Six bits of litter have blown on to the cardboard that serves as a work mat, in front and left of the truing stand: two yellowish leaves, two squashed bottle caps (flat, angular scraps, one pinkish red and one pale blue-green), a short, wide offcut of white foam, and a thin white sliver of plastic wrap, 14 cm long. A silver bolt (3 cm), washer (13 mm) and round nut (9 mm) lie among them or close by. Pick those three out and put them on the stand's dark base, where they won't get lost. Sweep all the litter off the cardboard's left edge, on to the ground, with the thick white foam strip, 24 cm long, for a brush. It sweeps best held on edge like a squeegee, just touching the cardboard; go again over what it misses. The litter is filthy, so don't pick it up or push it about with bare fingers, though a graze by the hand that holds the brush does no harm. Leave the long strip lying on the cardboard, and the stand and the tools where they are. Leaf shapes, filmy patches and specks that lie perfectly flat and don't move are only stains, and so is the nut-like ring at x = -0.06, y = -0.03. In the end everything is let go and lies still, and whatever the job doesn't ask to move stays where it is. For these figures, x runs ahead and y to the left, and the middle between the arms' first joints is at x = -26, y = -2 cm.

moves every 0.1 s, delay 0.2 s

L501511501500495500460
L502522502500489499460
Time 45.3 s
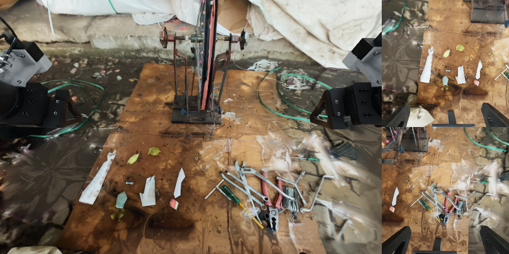C553 R576565306500588547600499501092 L429567307501590544600499500092

L502540504501480499460
L502546507505471500476
L500549511508465501486
L498548516511461502500
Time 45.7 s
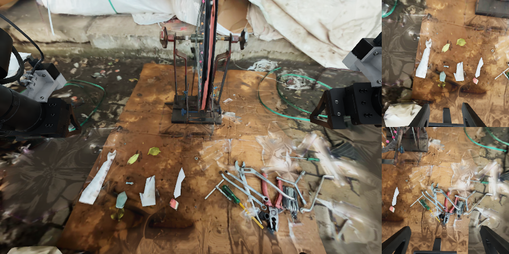C553 R576565306500588547600499501092 L431580305499593537600497509037

L495547519512459502500
L494547520513458502500
L495548521513458502500
L496552521511458501500
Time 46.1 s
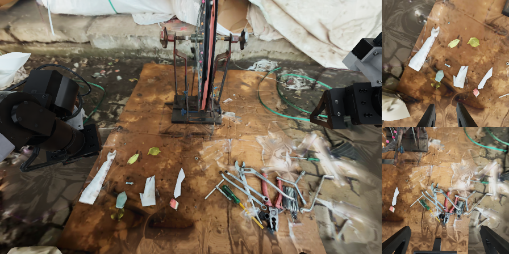C553 R576565306500588547600499501092 L434602305486594532592500539029

L497556520510458501500
L497556519510458501500
L498556518510458502500
L499557517510458502500
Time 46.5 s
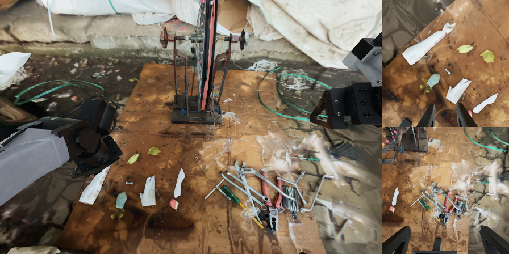C553 R576565306500588547600499501092 L435622307473593526571501570029

L499558515510459502500
L499559512509459502500
L498554509509465502500
L498548509508471503500
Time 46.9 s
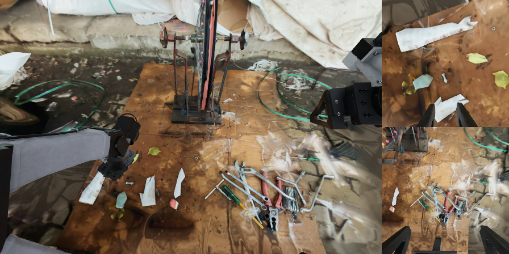C553 R576565306500588547600499501092 L436643310464592515540500592029

L498539512508481503500
L498535513508489503500
L498528513507494503500
L498524511505497504500
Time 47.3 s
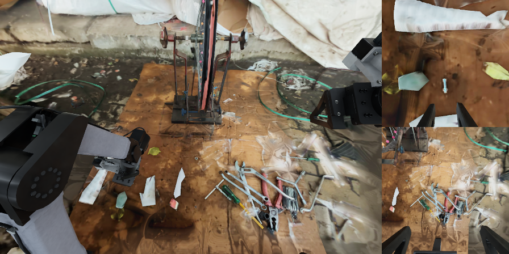C553 R576565306500588547600499501092 L436661310461592507515499599029

L497519507503498504500
L497516504502499504500
L496510504502499504500
L496507503501499504500
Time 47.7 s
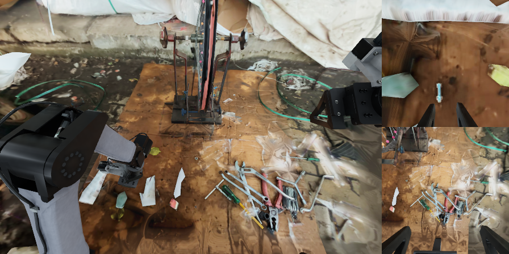C553 R576565306500588547600499501092 L436669312461592509512495599029

L496504501500499504500
L495503500499500505500
L495501499499500505500
L495501499499500505500
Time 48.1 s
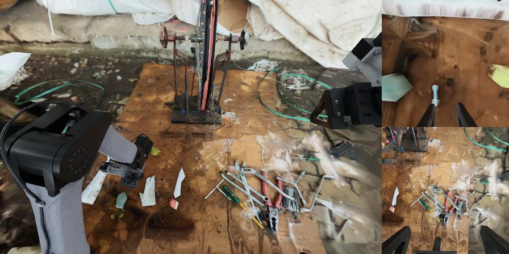C553 R576565306500588547600499501092 L437672313462592511511493599029

L495500499499500505500
L495500498499500505500
L496500499499500504500
L497499499
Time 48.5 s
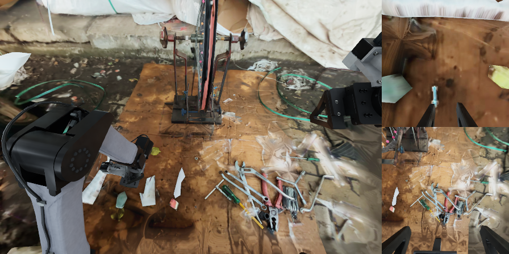C553 R576565306500588547600499501092 L436672313460591511512493599029

L498499499
L499499498
L500500497
L500500497
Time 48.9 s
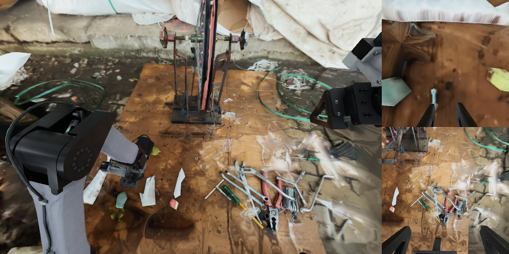C553 R576565306500588547600499501092 L436672314458590512512493599029

L500500496
L499501497
L500501498
hold
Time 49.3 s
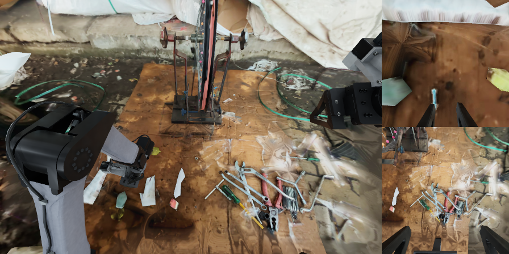C553 R576565306500588547600499501092 L436672313458590511512493599029

hold
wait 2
L501504498498499499500
L501509495496499499500
L501510495496499499500
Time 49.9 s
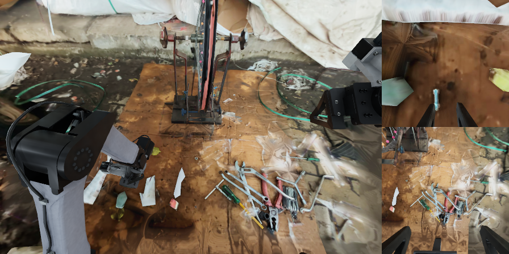C553 R576565306500588547600499501092 L435672313457590510512494599029

L501509495496499498500
L501505497497500498500
L502502499
L502501499
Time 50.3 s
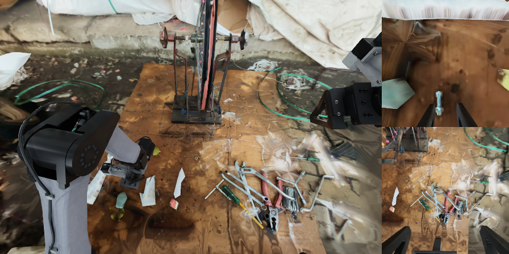C553 R576565306500588547600499501092 L435675312457590507511498599029

L502502498
L502502498
L502502498
L502501498
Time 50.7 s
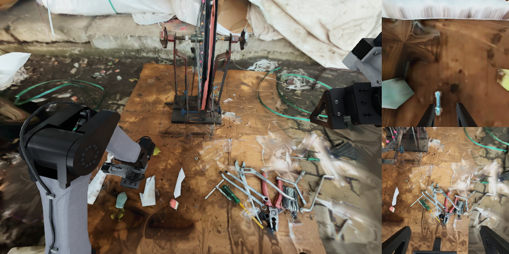C553 R576565306500588547600499501092 L435675312457590507511498599029

L501501499
hold
hold
hold
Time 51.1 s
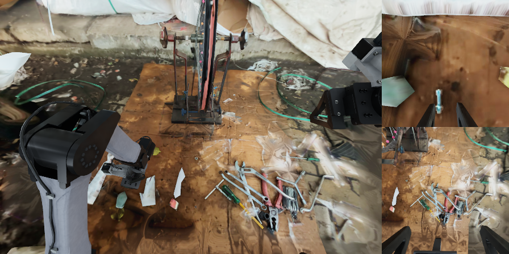C553 R576565306500588547600499501092 L436675312458591506511498599029

hold
L499503495499500500500
L498507491498500500500
L498508491497500500500
L498508492497500500500
L498505494
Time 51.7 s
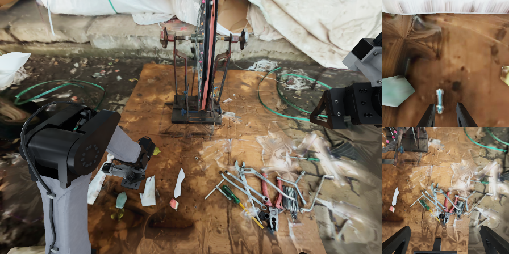C553 R576565306500588547600499501092 L436676311459591505512500599029

L499503497
L499501498
L499501498
L499501498
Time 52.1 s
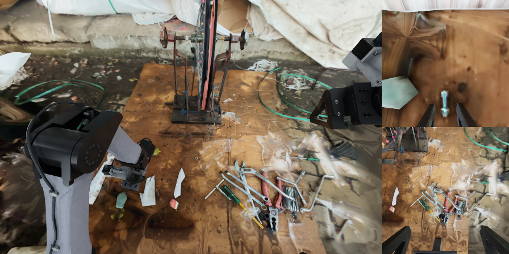C553 R576565306500588547600499501092 L436677310459591503512502599029

L499501498
L499501498
L499501498
L499501498
L499501498
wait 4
L500500502
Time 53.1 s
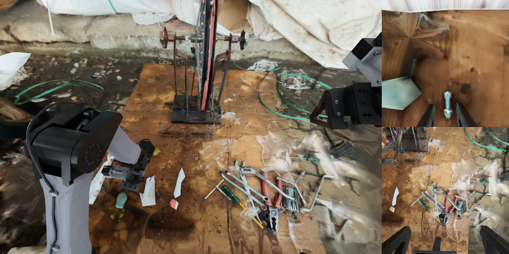C553 R576565306500588547600499501092 L436677309459591503512502599029

hold
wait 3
L500500500500500500495
L500500500500500500495
L500500500500500500494
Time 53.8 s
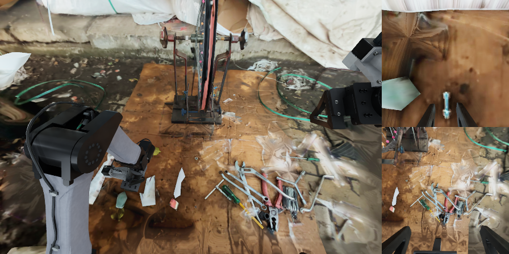C553 R576565306500588547600499501092 L436677309459591503512502599028

L500500500500500500494
L500500500500500500494
L500500500500500500494
L500500500500500500494
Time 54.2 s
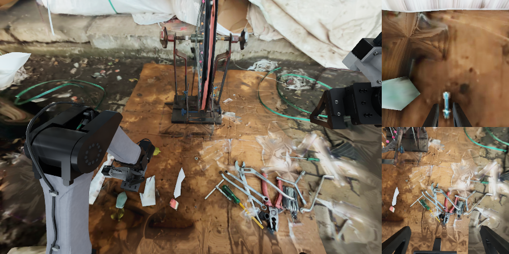C553 R576565306500588547600499501092 L436677309459591503512502599019

L500500500500500500495
L500500500500500500495
L500500500500500500495
L500500500500500500495
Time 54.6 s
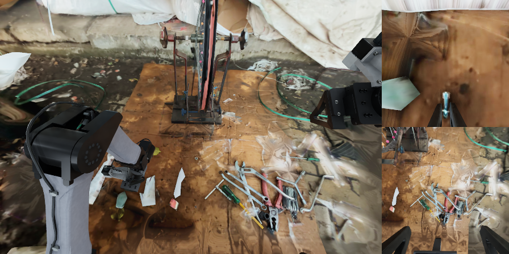C553 R576565306500588547600499501092 L436677309459591503512502599011

L500500500500500500495
L500500500500500500495
L500500500500500500507
hold
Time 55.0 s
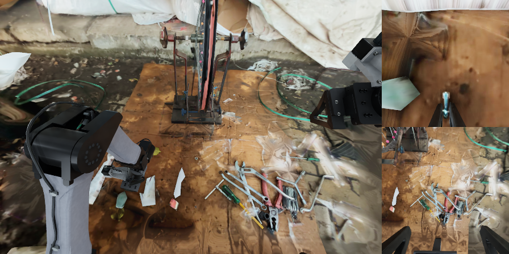C553 R576565306500588547600499501092 L436677309459591503512502599010

hold
hold
L500483502502507500500
L500465505505515500500
L502451510507521500500
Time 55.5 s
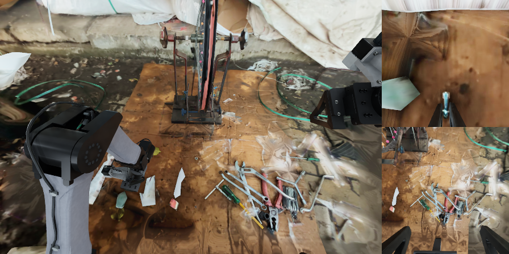C553 R576565306500588547600499501092 L436677309459591503512502599011

L506442526512525499500
L511447538514527499500
L513456537512527500500
L517466541511528500500
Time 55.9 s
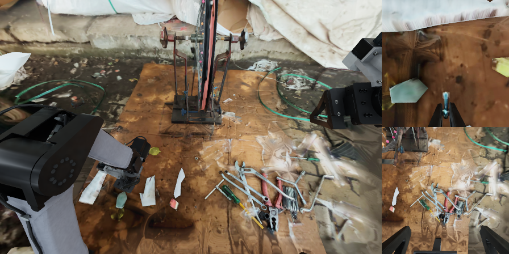C553 R576565306500588547600499501092 L436666310461591515530498595011

L522471546511528499500
L526476552512527499500
L529476559514526498500
L527477558514521497500
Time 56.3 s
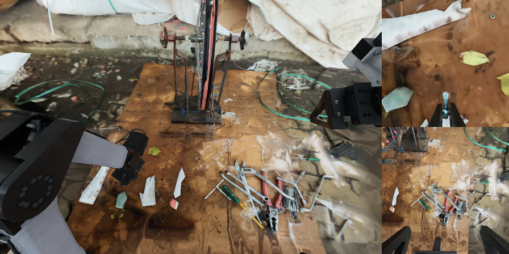C553 R576565306500588547600499501092 L439660317467590527553494585011

L528481557514521497500
L529486555512522498500
L526487549511520498500
L529484553513521498500
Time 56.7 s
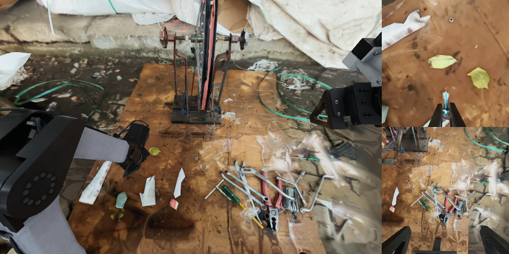C553 R576565306500588547600499501092 L444657329475588540569487571011

L531482556514522497500
L528482552513519497500
L530481554513520497500
L532480555514522497500
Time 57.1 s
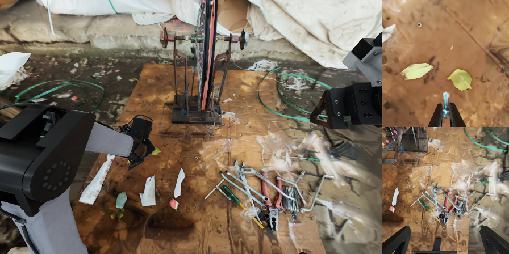C553 R576565306500588547600499501092 L449657339484587547581484557011

L530481551513519497500
L531480552514520496500
L532479554514521496500
L529479550514519496500
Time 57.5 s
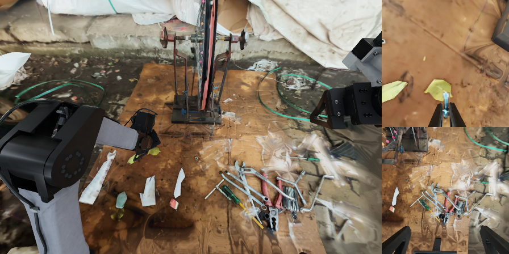C553 R576565306500588547600499501092 L456657350494584553589481540011

L530478551514520496500
L531477552514521496500
L529478549514519496500
L531477549514521496500
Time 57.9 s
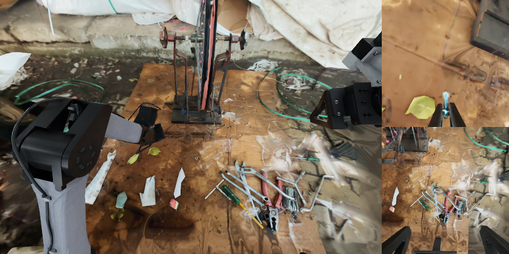C553 R576565306500588547600499501092 L462657360505582557595477523011

L533477549514522496500
L530478546513520496500
L531478544513521497500
L532480543512522497500
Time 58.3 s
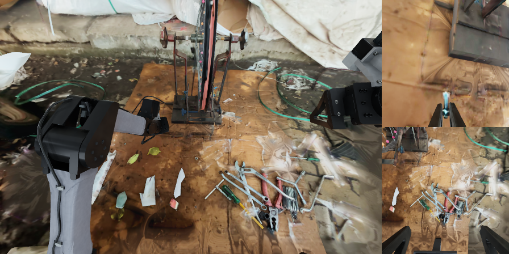C553 R576565306500588547600499501092 L469656372518577561597474504011

L529482538510519497500
L530486537510521497500
L531490537510524497500
L526490531509520497500
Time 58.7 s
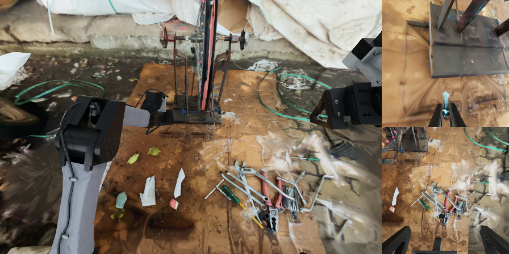C553 R576565306500588547600499501092 L476655383530572563595473485011

L526497528507517497500
L526502526506514497500
L528504530507512497500
L524508522505509497500
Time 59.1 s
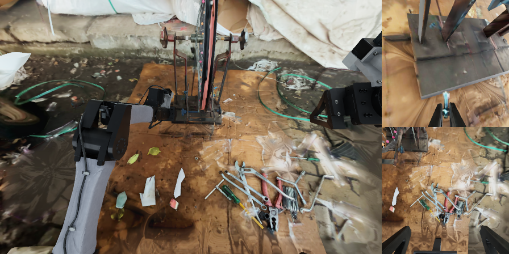C553 R576565306500588547600499501092 L482657393540569561591474469011

L522507515504507498500
L519504513504506497500
L519499513505505497500
L520495513505505497500
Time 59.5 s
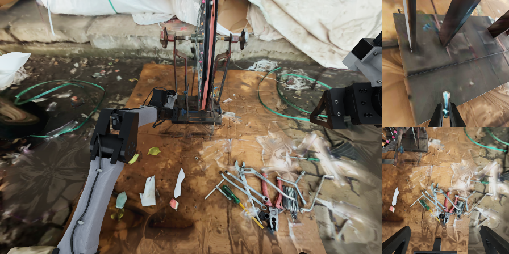C553 R576565306500588547600499501092 L484665398543568559590474464011

L519492511505504497500
L520491510505504497500
L519492508504504497500
L519495509504504497500
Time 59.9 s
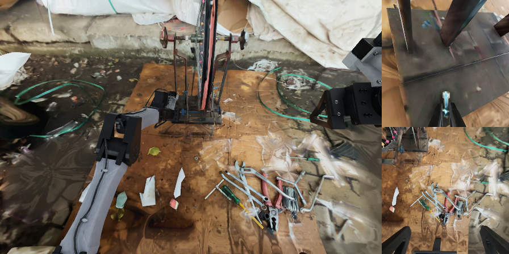C553 R576565306500588547600499501092 L485669401544568559589474464011

L518497507504504497500
L517498504503504497500
L516498501502503498500
L515498500502503498500
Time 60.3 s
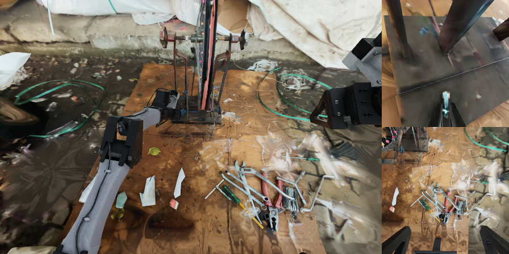C553 R576565306500588547600499501092 L487669403544566560589474463011

L515498500501503498500
L515498500501503498500
L515498500501503498500
L513498499501503498500
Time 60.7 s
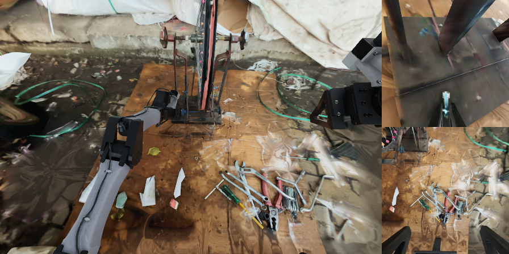C553 R576565306500588547600499501092 L487668404545566561589474462011

L509498499501502498500
L505498500
L502498501
L501498501
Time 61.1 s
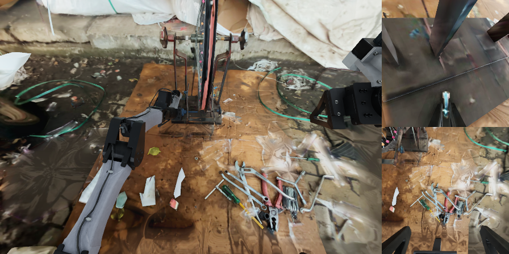C553 R576565306500588547600499501092 L490668403546565560588474460011

L501498501
L500498501
L500498502
L499498502
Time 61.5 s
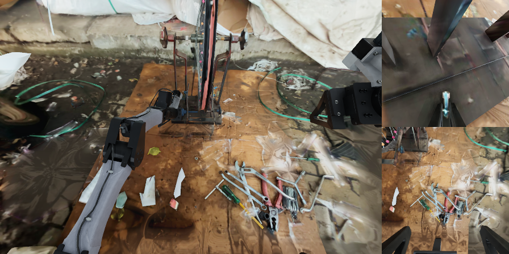C553 R576565306500588547600499501092 L490668403547565560588473460011

L499498502
L499499502
L499499502
L499499501
L499499501
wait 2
